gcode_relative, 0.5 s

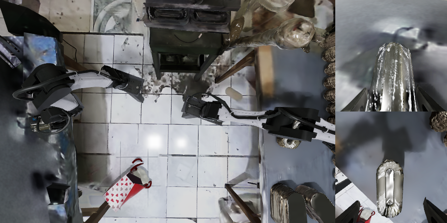R 57 -678 169, 25 -12 -96, -32 -95 3, 91. L -321 515 -15, -52 69 -51, 80 60 0, 67. Camera -122 -42 860, 7 0 -100, 34 -94 3

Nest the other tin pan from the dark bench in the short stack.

T1 G91 G1 X0.0 Y0.0 Z0.0 A0.0 B0.0 C0.0 S91.5
T2 G91 G1 X-2.2 Y0.0 Z16.1 A0.2 B0.4 C0.2 S26.9
